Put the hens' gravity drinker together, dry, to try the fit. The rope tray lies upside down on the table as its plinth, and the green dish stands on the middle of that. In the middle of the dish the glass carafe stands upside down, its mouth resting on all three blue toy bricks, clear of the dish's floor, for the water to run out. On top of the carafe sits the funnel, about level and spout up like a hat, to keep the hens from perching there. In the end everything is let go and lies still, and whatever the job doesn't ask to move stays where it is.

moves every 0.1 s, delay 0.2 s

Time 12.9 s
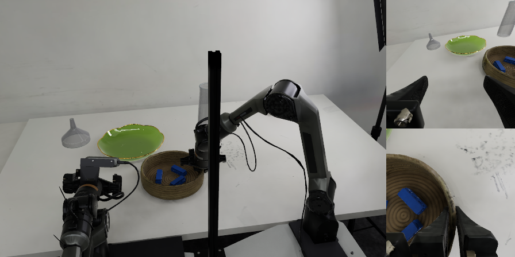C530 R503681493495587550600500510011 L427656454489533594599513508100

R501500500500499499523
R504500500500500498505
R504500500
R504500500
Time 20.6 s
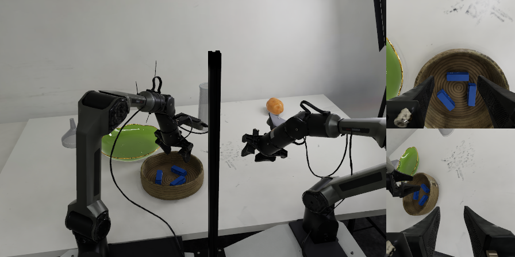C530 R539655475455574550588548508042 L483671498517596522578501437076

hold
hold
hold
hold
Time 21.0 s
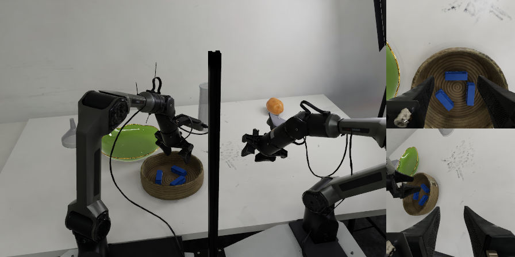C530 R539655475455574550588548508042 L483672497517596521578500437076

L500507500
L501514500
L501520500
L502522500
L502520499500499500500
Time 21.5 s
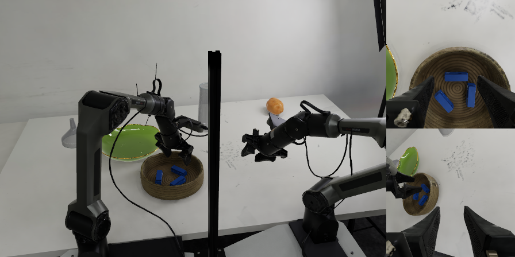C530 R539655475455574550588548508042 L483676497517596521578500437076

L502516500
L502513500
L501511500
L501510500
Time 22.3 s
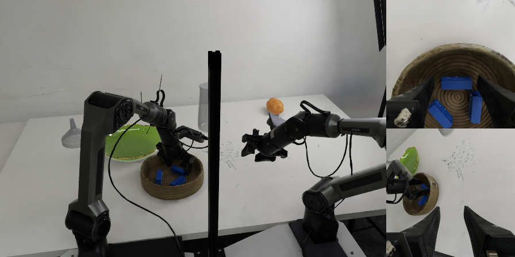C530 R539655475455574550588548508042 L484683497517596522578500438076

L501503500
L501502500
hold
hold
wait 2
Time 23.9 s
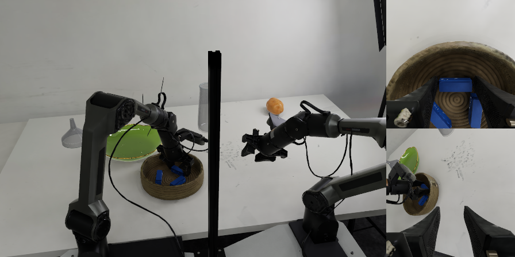C530 R539655475455574550588548508042 L484685497517596521578500438063

L499500501500500501480
L499500500500500501489
L499500500500500500489
L500500500500501500489
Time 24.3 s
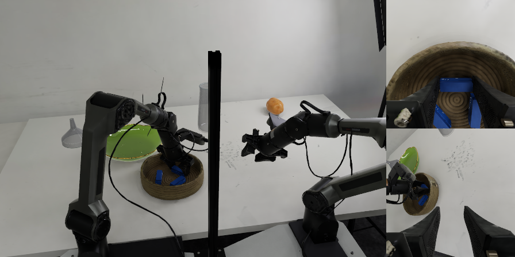C530 R539655475455574550588548508042 L484685497517596521579499439055

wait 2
L499489500
L499478500
L493462504500499500490
L488450507
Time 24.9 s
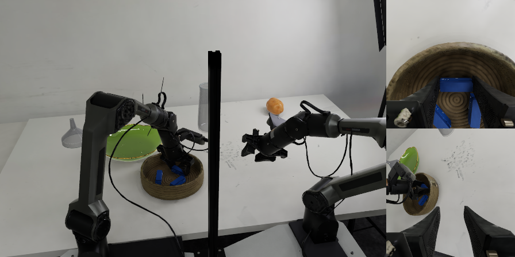C530 R539655475455574550588548508042 L484683497517596521579499438055

L479452514501497500490
L470459519501496500490
L464474523501495500490
L462484524501495500490
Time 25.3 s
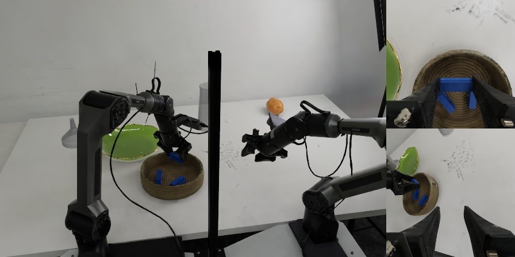C530 R539655475455574550588548508042 L480670501517596522580499440055

L464489524501496500490
L466494524500496500490
L466499524499496500490
L466501524499495499490
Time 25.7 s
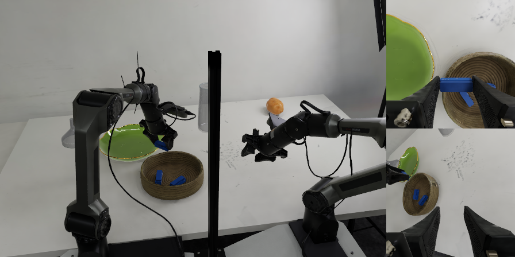C530 R539655475455574550588548508042 L466665512515596526584502445055

L476501516499497499490
L476500516500497499490
L473500519500496499490
L470500523500496498490
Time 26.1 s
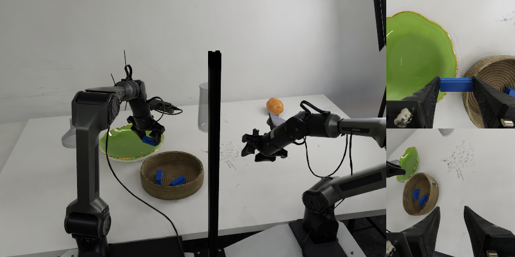C530 R539655475455574550588548508042 L457666518513596526586503448055

L475500517500496498490
L475499517500496499490
L473499519500496499490
L469499523500496499490
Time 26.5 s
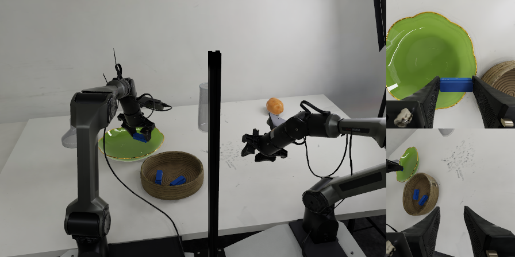C530 R539655475455574550588548508042 L447666526512595529588503453055

L475500516499497499490
L475502516499497498490
L474504519499496498490
L473505521500496498490
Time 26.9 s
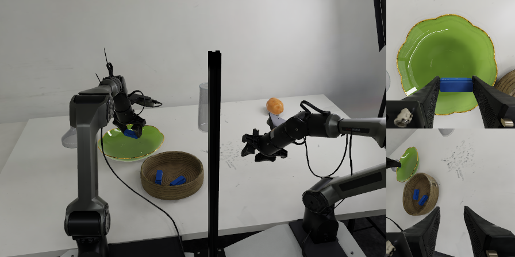C530 R539655475455574550588548508042 L438667532511595529590504456055

L472514519499496499490
L476519516498497499490
L482519512498498499490
L490520506497499498490
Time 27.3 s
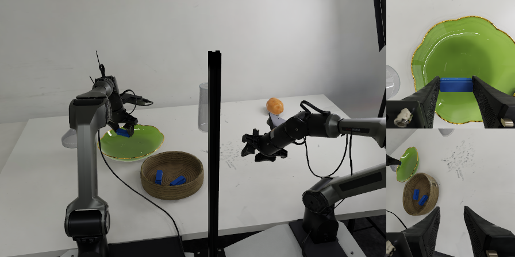C530 R539655475455574550588548508042 L429672540509595530592503460055

L495518503497499498490
L498515501
L499512501
L498509501
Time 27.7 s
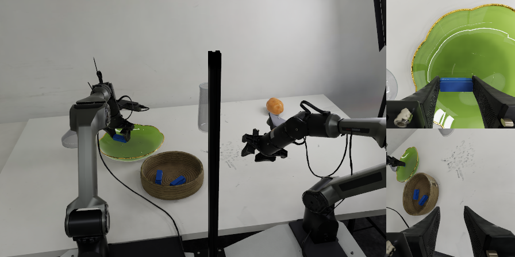C530 R539655475455574550588548508042 L427679541509596526592502461055

L498508502500499499490
L498508501
L498509501
L498508502499499499490
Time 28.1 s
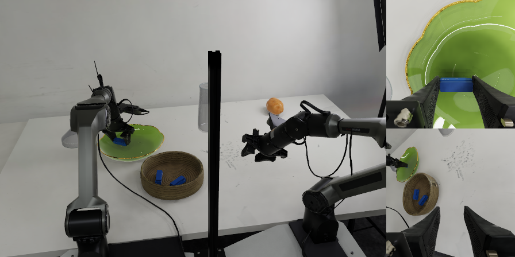C530 R539655475455574550588548508042 L426682541510596526592501461055

L498507501
L498503501
hold
hold
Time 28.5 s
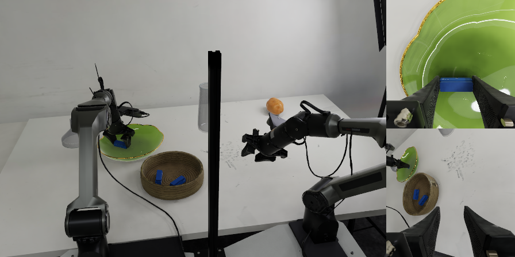C530 R539655475455574550588548508042 L426684542510596525592501461055

L499501499
L499501498
L498501499
L499501499
L499501499
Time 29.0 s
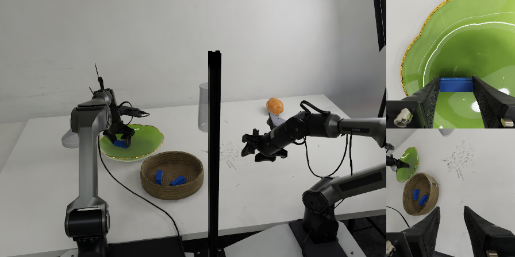C530 R539655475455574550588548508042 L426684542510596525592501461055

hold
hold
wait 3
L500501499500500500514
L500501499500500500512
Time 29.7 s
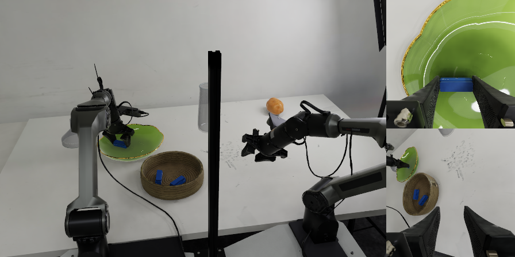C530 R539655475455574550588548508042 L426684542510596525592500462055

L500501499500500500507
hold
hold
hold
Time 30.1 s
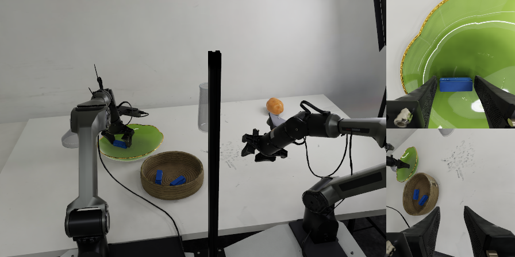C530 R539655475455574550588548508042 L426684542510596525592500462065

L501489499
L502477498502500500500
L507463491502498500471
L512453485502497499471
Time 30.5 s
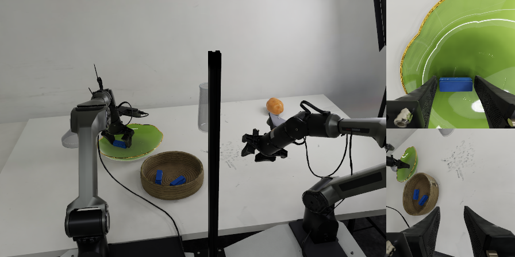C530 R539655475455574550588548508042 L426683541510596525592500462060

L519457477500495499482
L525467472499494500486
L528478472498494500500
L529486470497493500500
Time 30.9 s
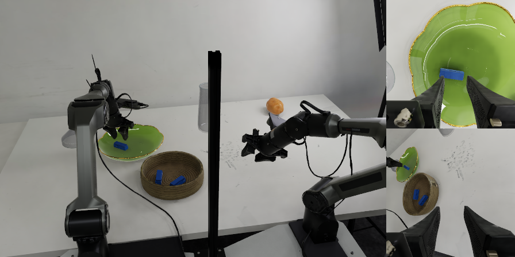C530 R539655475455574550588548508042 L431672533510597524595498468037

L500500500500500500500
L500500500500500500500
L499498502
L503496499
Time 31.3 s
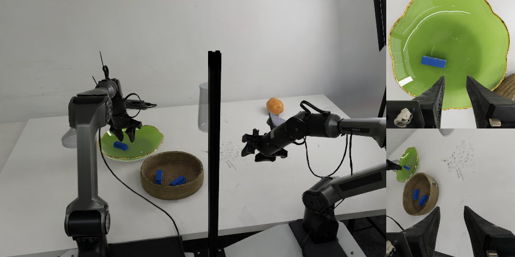C530 R539655475455574550588548508042 L434672529510597521595497470037

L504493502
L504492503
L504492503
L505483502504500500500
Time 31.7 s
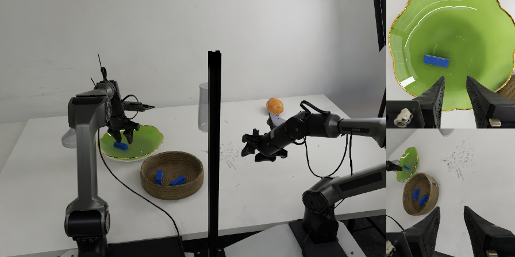C530 R539655475455574550588548508042 L433673528510598520595496470037

L507474501505500500500
L518471496506502500500
L529474490505504500500
L530481489504505500500
L533488487504505500500
